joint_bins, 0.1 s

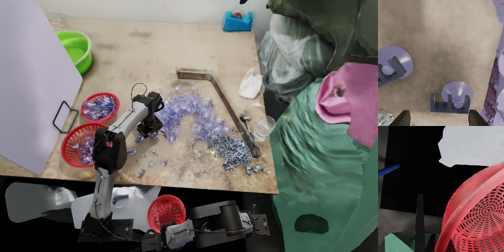R joints 99 113 51 -26 11 -4, -18 21 -66, 18 6 -98, 96 22 19, 10. L joints -22 137 119 -74 -1 -62, 424 115 38, -3 3 -100, 65 -76 -4, 60. Camera -81 -49 957, 51 -2 -86, -3 -100 1

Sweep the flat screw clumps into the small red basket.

121 127 125 130 128 122 4 126 110 102 135 128 127 166
